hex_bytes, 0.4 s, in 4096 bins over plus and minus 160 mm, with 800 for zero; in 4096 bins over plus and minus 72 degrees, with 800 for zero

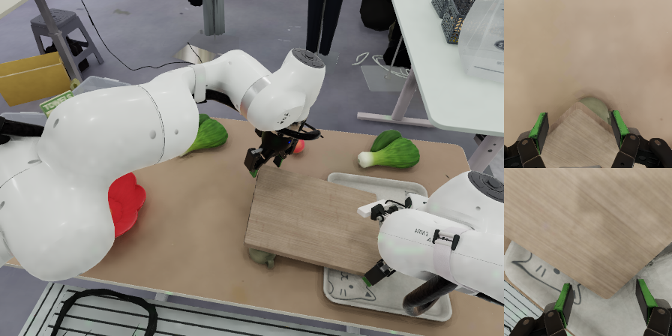R 287 721 314, -20 98 3, 82 15 56, 69. L 34 667 576, -21 98 4, 81 15 56, 71. Camera 744, 0 75 66, 100 0 0

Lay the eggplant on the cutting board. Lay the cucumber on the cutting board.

7FE7FE7FE8008017FF2528077FE800800800800210
